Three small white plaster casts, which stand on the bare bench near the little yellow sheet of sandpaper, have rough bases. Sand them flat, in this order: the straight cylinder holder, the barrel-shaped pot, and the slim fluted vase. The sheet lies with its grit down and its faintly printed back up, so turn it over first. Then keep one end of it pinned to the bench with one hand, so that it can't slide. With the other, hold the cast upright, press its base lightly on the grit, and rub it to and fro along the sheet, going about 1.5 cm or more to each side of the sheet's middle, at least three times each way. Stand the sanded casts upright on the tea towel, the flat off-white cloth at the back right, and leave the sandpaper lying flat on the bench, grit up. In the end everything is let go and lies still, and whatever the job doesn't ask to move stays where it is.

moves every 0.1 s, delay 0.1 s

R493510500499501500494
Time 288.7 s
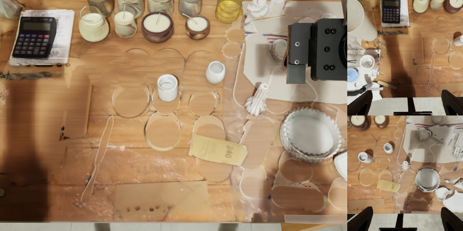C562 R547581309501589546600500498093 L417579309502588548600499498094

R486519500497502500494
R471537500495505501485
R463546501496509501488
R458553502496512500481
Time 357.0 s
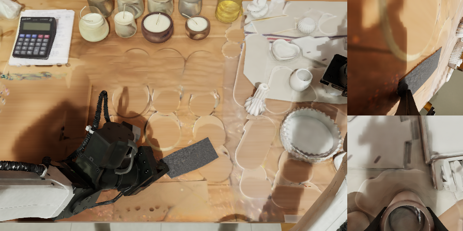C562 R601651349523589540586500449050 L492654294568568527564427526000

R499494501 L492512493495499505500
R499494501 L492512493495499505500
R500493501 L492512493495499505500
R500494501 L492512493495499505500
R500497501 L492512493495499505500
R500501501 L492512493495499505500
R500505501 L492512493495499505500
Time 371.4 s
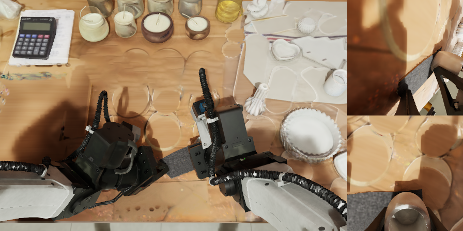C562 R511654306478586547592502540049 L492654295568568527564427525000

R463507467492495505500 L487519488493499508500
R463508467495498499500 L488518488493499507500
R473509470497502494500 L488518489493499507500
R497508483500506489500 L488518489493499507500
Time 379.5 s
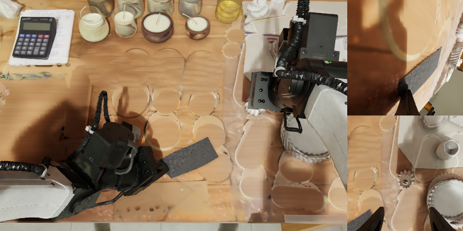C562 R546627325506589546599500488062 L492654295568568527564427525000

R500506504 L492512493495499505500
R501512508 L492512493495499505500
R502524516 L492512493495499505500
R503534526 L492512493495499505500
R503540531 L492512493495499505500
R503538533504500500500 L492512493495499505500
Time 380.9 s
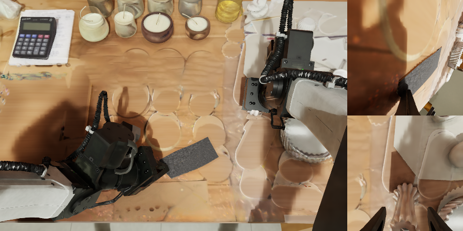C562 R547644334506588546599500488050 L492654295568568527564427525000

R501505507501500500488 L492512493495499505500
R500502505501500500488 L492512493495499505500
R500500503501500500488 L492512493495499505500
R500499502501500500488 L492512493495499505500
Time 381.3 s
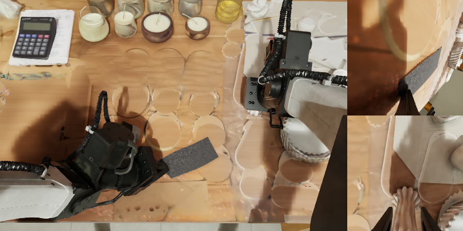C562 R547645335506588547599500488034 L492654295568568527564427525000

R500499501500500500488 L492512493495499505500
R500500500500500500488 L492512493495499505500
R500500500500500500488 L492512493495499505500
R500500500500500500494 L492512493495499505500
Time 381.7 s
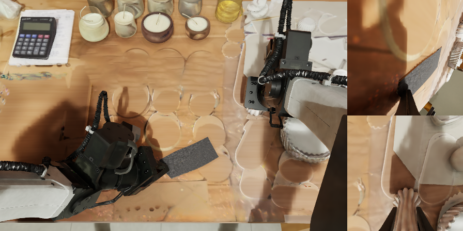C562 R547645335506588547599500488026 L492654295568568527564427525000

R500500500500500500494 L492512493495499505500
R500487499500499500494 L492512493495499505500
R499475499500499500504 L492512493495499505500
R484463486500493500500 L492512493495499505500
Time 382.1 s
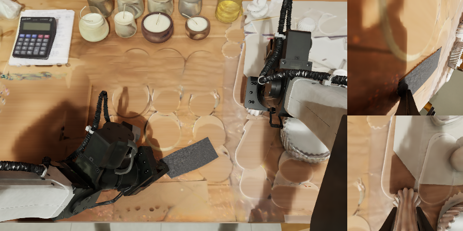C562 R547644335505589546599500488026 L492654295568568527564427525000

R469451474501486500500 L492512493495499505500
R451455460502478500500 L492512493495499505500
R441469449502472500500 L492512493495499505500
R435490437498469500500 L492512493495499505500
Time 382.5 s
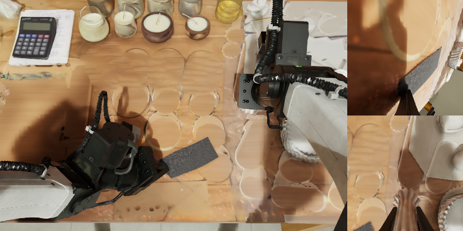C562 R532632325497586551600499507026 L492654295568568527564427525000

R435502432495468500500 L493512493495499505500
R441507439496471500500 L492512493495499505500
R447509447498474501500 L492512493495499505500
R467517464499482501500 L492512493495499505500
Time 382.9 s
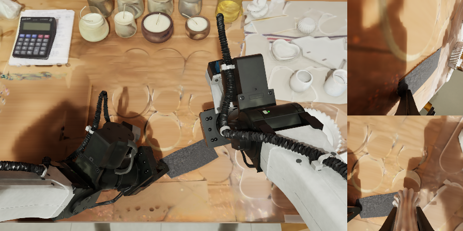C562 R513635309485588545594499534026 L492654295568568527564427525000

R483522479500490501500 L492512493495499505500
R495518494502496502500 L492512493495499505500
R496509504505497503500 L492512493495499505500
R495503509506498503500 L492512493495499505500
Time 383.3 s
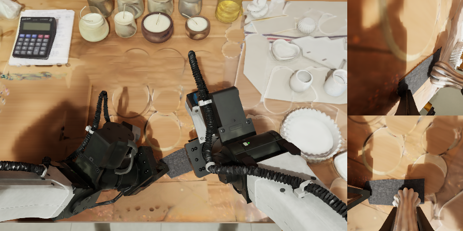C562 R510644302483590540591500541026 L492654295568568527564427525000

R494503509505497503500 L492512493495499505500
R496504505504497502500 L492512493495499505500
R497506501503497502500 L492512493495499505500
R499507497502497502500 L492512493495499505500
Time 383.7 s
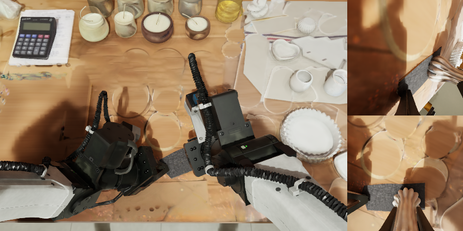C562 R510644304482589542591500541026 L492654295568568527564427525000

R500509495501497501500 L492512493495499505500
R500509495 L492512493495499505500
R500509495 L492512493495499505500
R500509495 L492512493495499505500
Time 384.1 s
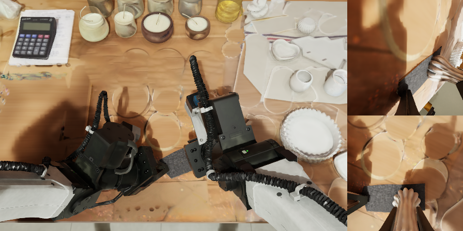C562 R510644304481588544591499541026 L492654295568568527564427525000

R500509495 L492512493495499505500
R500509495 L493512493495499505500
R500509495 L492512493495499505500
R500509495 L492512493495499505500
R500509495 L492512493495499505500
R500509495 L492512493495499505500
R500509495 L493512493495499505500
R500509495 L492512493495499505500
R500509495 L492512493495499505500
R500508495 L492512493495499505500
R496507492497498505500 L490516490494499506500
R492505490495498509500 L487520488492499508500
R480505484495498508500 L487520488492499508500
R468505478495497507500 L487519488493499507500
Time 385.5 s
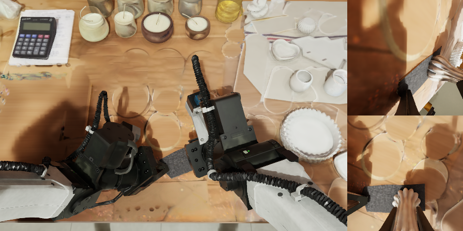C562 R510644304480587544592501540026 L492654295568568527564427525000

R463506475498497502500 L487519488493499507500
R466508474499498498500 L487519488493499507500
R488507483500502493500 L488518490493499507500
R506507493501504490500 L488518490493499507500
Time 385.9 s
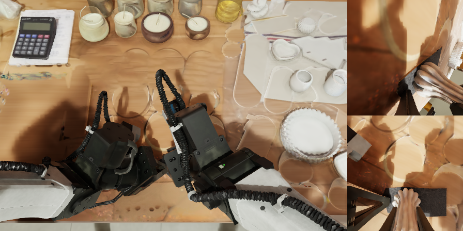C562 R497644299478586546589498546026 L492654295568568527564427525000

R527507504500505492500 L488518490493499507500
R540506510499503493500 L488519489493499507500
R547507513497502497500 L487519489493499507500
R547508511495500500500 L487519489493499507500
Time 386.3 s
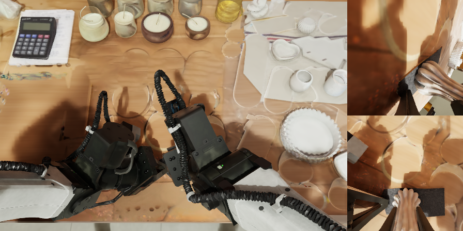C562 R507644304482586547592499538026 L492654295568568527564427525000

R521508497493495505500 L488518489493499507500
R500507488492493508500 L488518489493499507500
R478507477493492506500 L488518489493499507500
R464506471493493505500 L488519489493499507500
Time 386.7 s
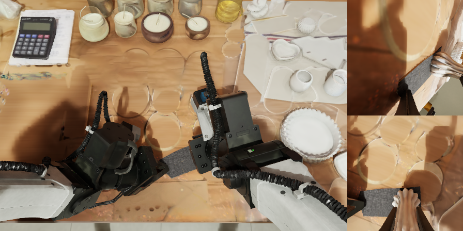C562 R511644306479586547593502538026 L492654295568568527564427525000

R459507468495494500500 L488519489493499507500
R463508468497498496500 L488518489493499507500
R487508479499502492500 L488518489493499507500
R508507491500505489500 L488518489493499507500
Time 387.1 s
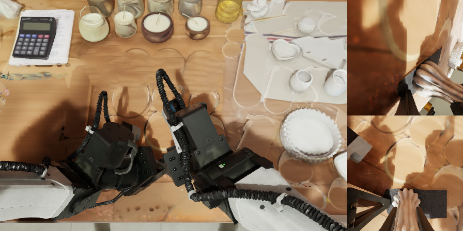C562 R497644299478586546588498547026 L492654295568568527564427525000

R529507503499505492500 L487519489493499507500
R542507509498504493500 L487519489493499507500
R549507512496503497500 L488518489493499507500
R546508509494500500500 L488518489493499507500
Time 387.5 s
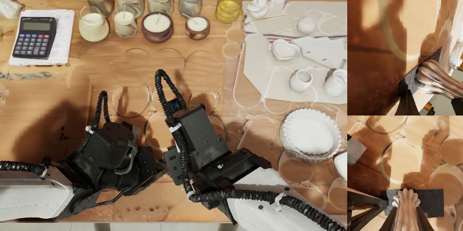C562 R505644304481586548592498539026 L492654295568568527564427525000

R522508496492495504500 L488518489493499507500
R502507486491493507500 L488518489493499507500
R479507476492492506500 L488518489493499507500
R465507469492493504500 L488518489493499507500
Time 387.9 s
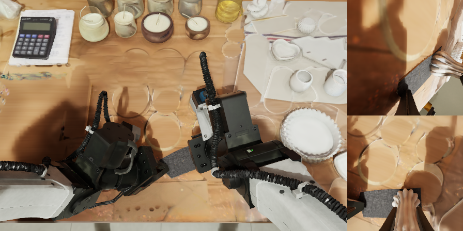C562 R511644306479586547592502538026 L492654295568568527564427525000

R460507466495495500500 L488518489493499507500
R464508467496498496500 L488518489493499507500
R488508478498502492500 L488519489493499507500
R508507489500505489500 L487519489493499507500
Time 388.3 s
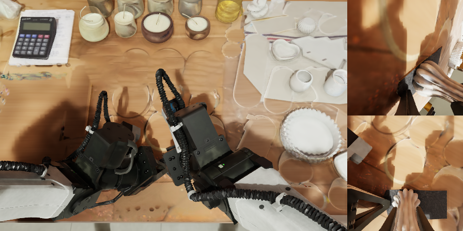C562 R497644299478586547589498546026 L492654295568568527564427525000

R529507501499505491500 L487518489493499507500
R543507508498504492500 L488518489493499507500
R549507511496502497500 L488518489493499507500
R546508508494499501500 L488518489493499507500
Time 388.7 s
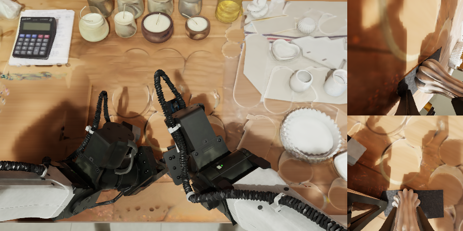C562 R507644305481586548592499538026 L492654295568568527564427525000

R522508495492495505500 L488518489493499507500
R501507485491493507500 L488518489493499507500
R478507475492492505500 L488518489493499507500
R465507468492493504500 L487518489493499507500
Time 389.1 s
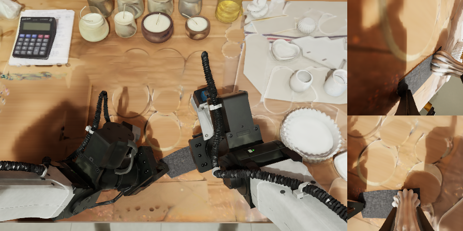C562 R511644306479586547592502538026 L492654295568568527564427525000

R460507466494495500500 L488518489493499507500
R466508467496499496500 L488518489493499507500
R489508478498502492500 L488518489493499507500
R509507490500505488500 L487518489493499507500
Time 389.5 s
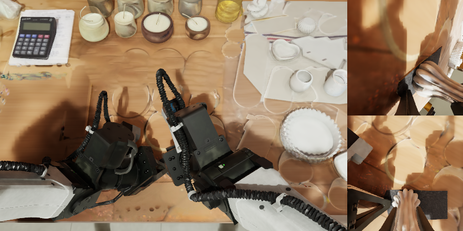C562 R497644299478585547589498546026 L492654295568568527564427525000

R529507501498505491500 L487519489493499507500
R543507508498504492500 L488518489493499507500
R549507511496502496500 L488518489493499507500
R547508508494500500500 L488518489493499507500
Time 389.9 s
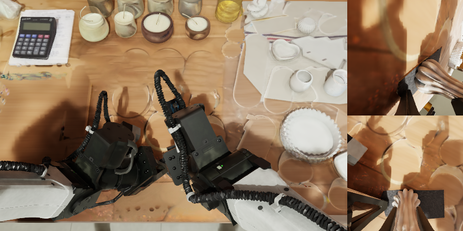C562 R507644305481585548592499538026 L492654295568568527564427525000

R528496498494495500500 L488518489493499507500
R513483491494493499500 L488518489493499507500
R511461496495495498500 L488518489493499507500
R515440507497499499500 L487519489493499507500
